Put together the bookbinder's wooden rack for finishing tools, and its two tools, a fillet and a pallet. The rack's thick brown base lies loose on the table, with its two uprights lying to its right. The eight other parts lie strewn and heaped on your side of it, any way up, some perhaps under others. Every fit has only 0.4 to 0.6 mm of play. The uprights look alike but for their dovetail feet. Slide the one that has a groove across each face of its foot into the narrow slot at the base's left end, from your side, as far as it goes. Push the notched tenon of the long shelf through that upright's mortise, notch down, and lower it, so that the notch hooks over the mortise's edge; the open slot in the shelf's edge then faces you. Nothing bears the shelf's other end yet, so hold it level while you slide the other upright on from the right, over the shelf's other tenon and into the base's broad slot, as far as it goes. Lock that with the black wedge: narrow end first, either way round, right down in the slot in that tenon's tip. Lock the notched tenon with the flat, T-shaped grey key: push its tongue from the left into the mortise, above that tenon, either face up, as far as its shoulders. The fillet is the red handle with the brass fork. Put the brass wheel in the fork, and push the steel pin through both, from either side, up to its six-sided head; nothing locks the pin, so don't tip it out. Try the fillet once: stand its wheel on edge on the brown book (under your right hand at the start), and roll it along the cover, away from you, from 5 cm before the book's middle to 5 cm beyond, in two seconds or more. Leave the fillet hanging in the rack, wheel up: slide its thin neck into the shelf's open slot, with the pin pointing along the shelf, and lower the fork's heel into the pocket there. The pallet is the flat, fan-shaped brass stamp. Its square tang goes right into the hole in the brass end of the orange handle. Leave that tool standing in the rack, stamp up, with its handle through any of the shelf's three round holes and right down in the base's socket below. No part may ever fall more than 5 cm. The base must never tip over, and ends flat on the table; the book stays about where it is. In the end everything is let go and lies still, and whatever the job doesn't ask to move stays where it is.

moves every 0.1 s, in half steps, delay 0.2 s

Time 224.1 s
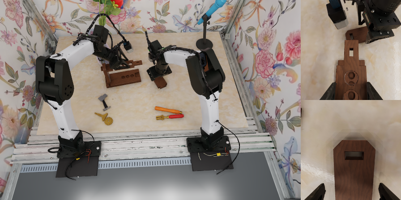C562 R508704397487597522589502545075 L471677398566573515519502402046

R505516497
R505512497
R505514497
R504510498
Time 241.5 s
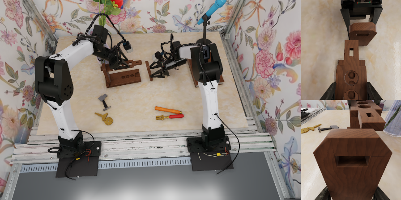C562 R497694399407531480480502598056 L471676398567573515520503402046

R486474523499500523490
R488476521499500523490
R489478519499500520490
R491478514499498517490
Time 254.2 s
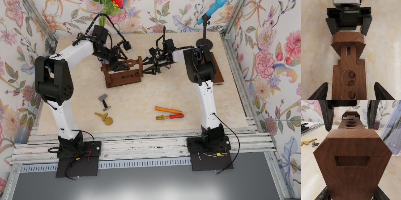C562 R486690403404516478477500597056 L470677398566573515520502402070

R495508491
R495508491
R495504493
R497500497
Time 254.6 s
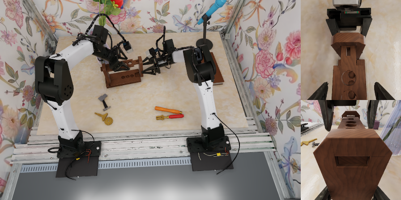C562 R485691402404516477477501597056 L470677398566573515520502402070

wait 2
R496500499
R491500498
R491500498
R491500498
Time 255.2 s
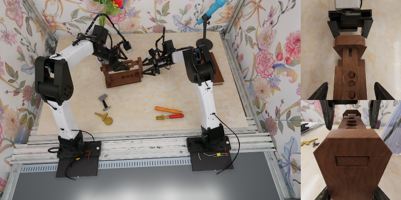C562 R485691402404516477477501597056 L470677398566573515520502402070

R491500498
R491500498
R491500498
R491500498
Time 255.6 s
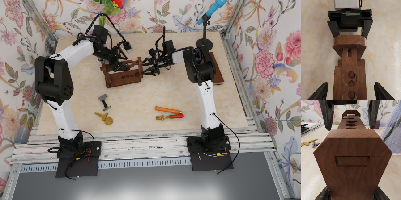C562 R485691402404516478478502597056 L470677398566573515520502402070

R493500496
R493500496
R496500499
R498500499
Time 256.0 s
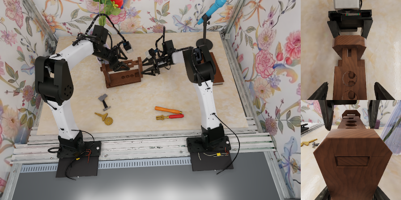C562 R485691402404516478478501597056 L470677398566573515520502402070

R500498497
R498494496
R499492494
R499490494
R498492493
R498492493
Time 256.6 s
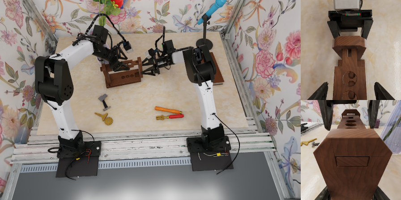C562 R485691402404517478478501598056 L470677398566573515520502402070

R494494495
R491498495
R491498495
R493496496
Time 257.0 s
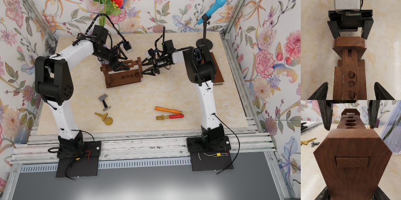C562 R485691402404518479479501598056 L470677398566573515520502402070

R494498495
hold
R506498499
R506498499
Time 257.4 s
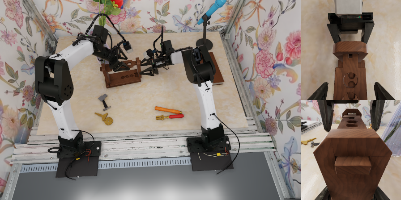C562 R483691401404518478478500597056 L470677398566573515520502402070

R506498499
R506498499
R506498499
R506498499
R506498499
R506498499
R506498499
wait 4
R493498496
R484498494
R485498496
R484498497
R478498495
R474498494
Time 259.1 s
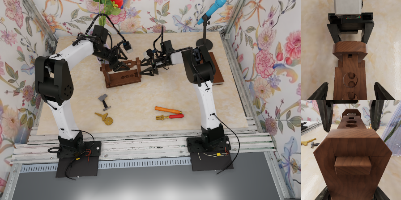C562 R483691401404518478478501598056 L470677398566573515520502402070

R471498494
R468498494
R470498496
R476498498
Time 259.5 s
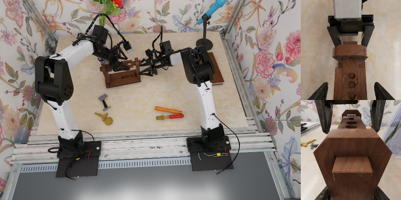C562 R481691401404517478478501597056 L470677398566573515520502402070

R482498500
R486498501
R486500501
R486498501
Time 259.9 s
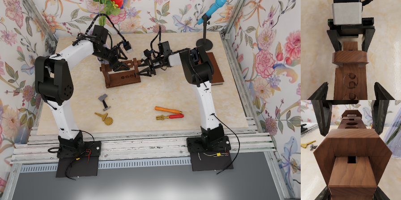C562 R479691400404517478478502597056 L470677398566573515520502402070

R487498500
R489498501
R492500501
R496498502
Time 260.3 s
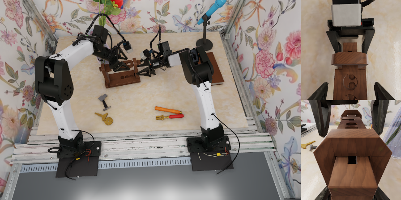C562 R478691400404517478478502598056 L470677398566573515520502402070

hold
hold
hold
R503500503
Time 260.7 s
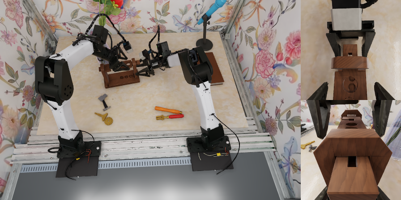C562 R477691400404518478478502597056 L470677398566573515520502402070

R503500503
hold
hold
R503498503
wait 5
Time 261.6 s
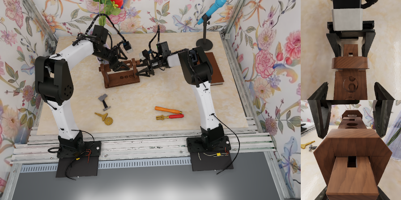C562 R477691400404517478477501597056 L470677398566573515520502402070

R494500501
R488502498
R487502500
R490502499
R492502501
R494502501
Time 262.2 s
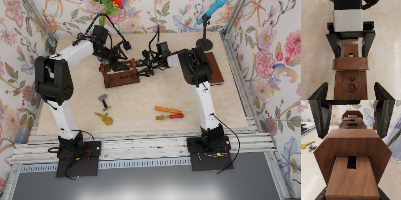C562 R477691400404517477477500597056 L470677398566573515520503402070

R494502501
R494502501
R494502501
R494502501
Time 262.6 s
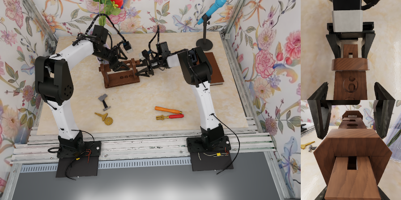C562 R477691400404516477477500597056 L470677398566573515520503402070

R496502499
R496502499
R497502497
hold
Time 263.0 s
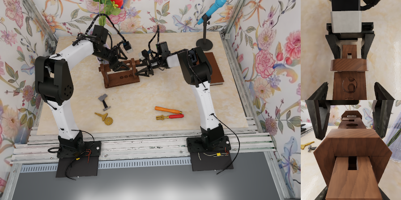C562 R476691400404517478477501597056 L470677398566573515520503402070

hold
hold
hold
hold
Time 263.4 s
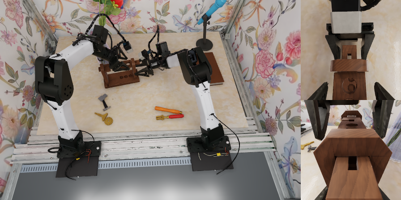C562 R476691400404517478477500597056 L470677398566573515520503402070

R498502499498500499523 L478478495
R498502499498500499523 L458456491
R498502499498500499520 L461456488
R515500507 L459448481500496497500
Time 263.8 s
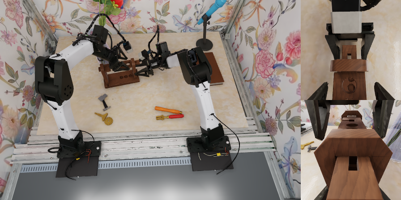C562 R475691399404516477476500597077 L469676398566574515520502402070

R531500516 L466448466498494496500
R536498517 L471452463498494496500
R536496517 L473462464495494496500
R533492514 L474476465491496498500
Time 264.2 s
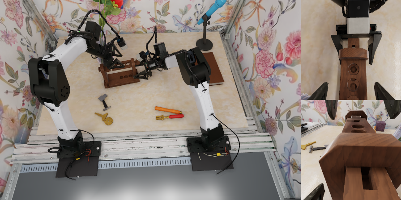C562 R476692398404517476476500597077 L463668397565573520524505403070

R528488513 L476486467488496498500
R534482513 L461482450485486496484
R541478516 L447470435487478494484
R548476517 L438462422485472493491
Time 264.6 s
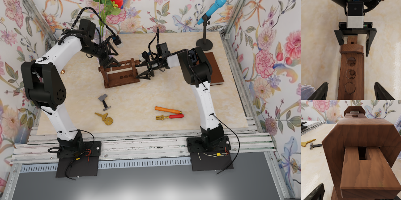C562 R478693399404519477477500597077 L458665393564574520528502404059

R541476513 L435474422485468493500
R528478507 L436498423484466492500
R518480500 L438522422478466492500
R513480500 L440536432481468492500
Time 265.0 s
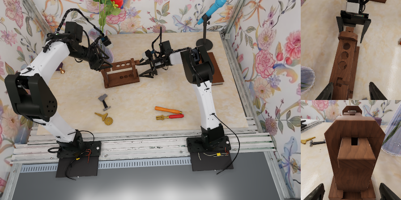C562 R482692401404519478477500597077 L449660384563573527541499409055

R512478502 L445542441486468491500
R512478505 L447550442488470493500
R512478505 L465534461492478494500
R510482506 L469536469497482495500
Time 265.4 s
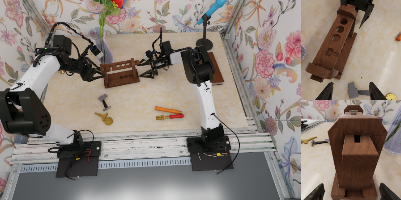C562 R482692400405519477476501597077 L439667373559574531556489418055

R506488502 L467546467497482495500
R502490501 L459564455494478492500
R497492500 L470546467495482493500
R497496500 L475544474498484493500
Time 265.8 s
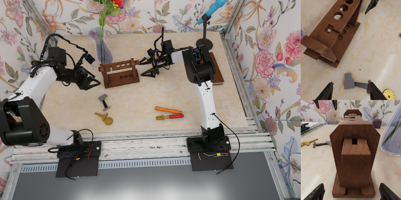C562 R484690401404517477477502597077 L433675367557575534564486424055

L476550475501486493500
L473562467498484493500
L479552472498488493500
L493540486502492494500
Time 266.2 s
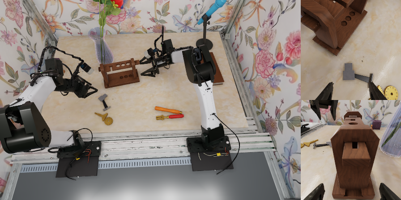C562 R484690401404517477477501597077 L428684362554575537571483431055

L503536497504496495500
L507536498502496494500
L507534498502496494500
L507532498499496494500
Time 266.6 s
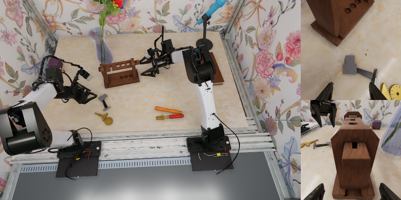C562 R484690401404517477477501597077 L427690361553575540573483434055

L508530496498498493500
L507528495497498495500
L508526494497498495500
L509528489497498495500
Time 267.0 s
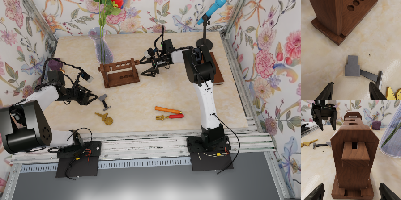C562 R484689401404517477477500597077 L426694362553574541574483435055

L508526491497498495500
L509522489497500495500
L508514491495500496500
L509512489495500496500
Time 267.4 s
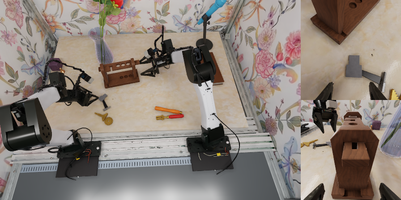C562 R484689401404517477477500597077 L426696362553574542575483436055

L510512488495500496500
L509512486495500496500
L507510488495500496500
L504504493
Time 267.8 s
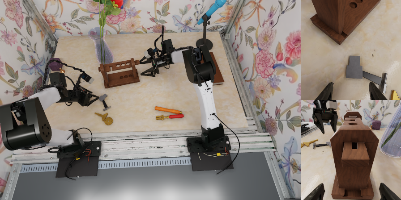C562 R484689401404517477477500597077 L427697361553574542575483436054

L503500497
L503500497
hold
hold
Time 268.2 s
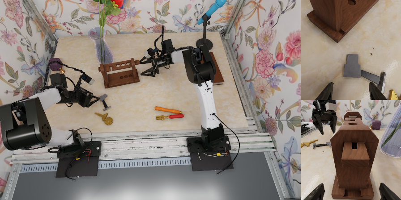C562 R484689401404517477477500597077 L427697361553574541575482436054

hold
hold
L507516501497504495500
L513526503496506492500
L515528504496506492500
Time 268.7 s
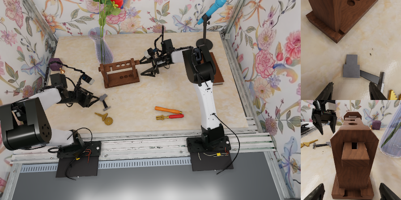C562 R484689401404517477477500597077 L428698361555573540574479436054

L511518509502506494500
L510508513507504498500
L508508515507504498500
L510508513506504499500
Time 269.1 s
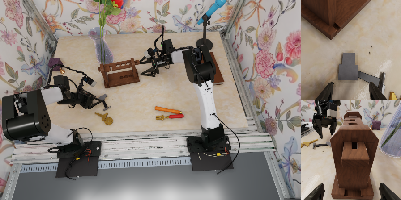C562 R484690401404517477477500597077 L430703360558572537572474436054

L510510513
L510510513
L508512512
L505508512
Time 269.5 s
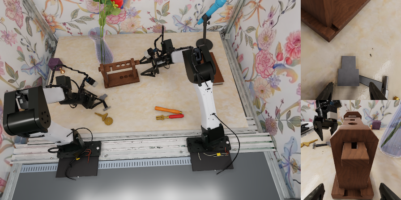C562 R484690401404517477477500597077 L431704361559572536571474434054

L502504510
L501504506
L500504503
L499504502
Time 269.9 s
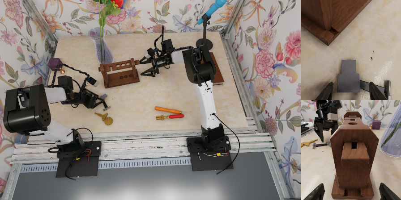C562 R484690401404517477477500597077 L432705362560571537571475434054

L499504502
L499504502
L497504500
L497504500
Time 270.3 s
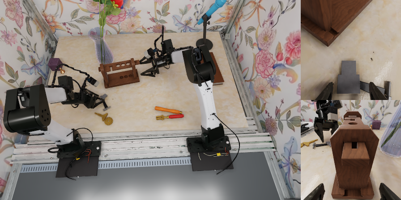C562 R484690401404517477477500597077 L432705363560571537571475434054

L496504499
L496504499
L496504499
L497504500
L497504500
L497504500
L498504499499498502460
L498504499499498502460
L501500498498500499464
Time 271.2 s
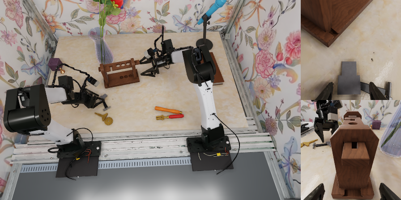C562 R484690401404517477477500597077 L432706363559572538571476434036

L501498498500500497468
L501498498500500497468
L501498498500500497468
L504466498500502497490
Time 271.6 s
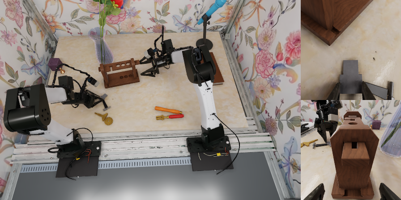C562 R484690401404517477477500597077 L432706363559572538571476434033

L504434498
L520412498506516499490
L535400505514528502490
L552420500516542503490
L559444489516548503490
L560460488517550501490
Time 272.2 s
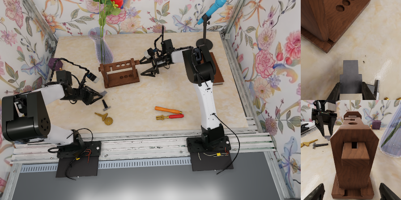C562 R484690401404517477477500597077 L437695362561572532563479426033

L560466490520552501490
L562474494521552500490
L562480497523552498490
L562492500524552496490
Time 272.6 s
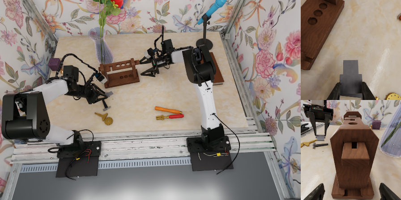C562 R484690401404517477477500597077 L444693360564574521547484413033

L561498502525552495490
L561508504525550495490
L555510509526546493490
L548506517525540492490
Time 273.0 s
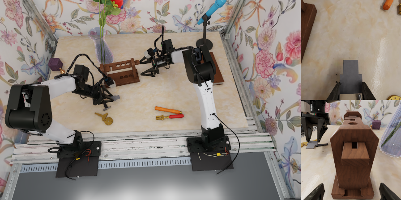C562 R484690401404517477477500597077 L452698356566575507524488404033

L536504522523528491490
L528498523522520490490
L522496521519514490490
L517492517515510489490
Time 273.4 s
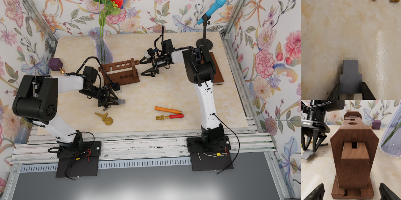C562 R484690401404517477477500597077 L456704356566575501510493401033

L517494511511508491490
L515498507509506489490
L513500506506506490490
L513504503505506491490
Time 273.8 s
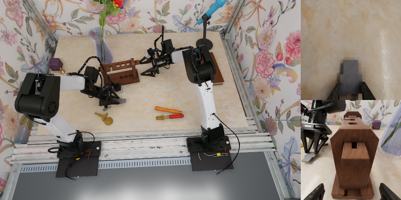C562 R484690401404517477477500597077 L457705358566575503508497400033

L513502506506506490490
L512496505506504490490
L510494503505504491490
L507494501502504494490
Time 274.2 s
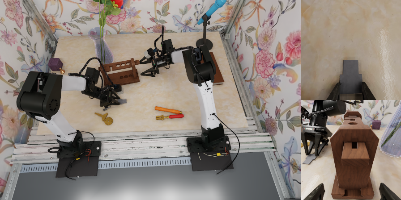C562 R484690401404517477477500597077 L458707358568574504507498400033

L507494501502504494490
L507494501502504494490
L507494501502504494490
L506494499501504496490
L506492499
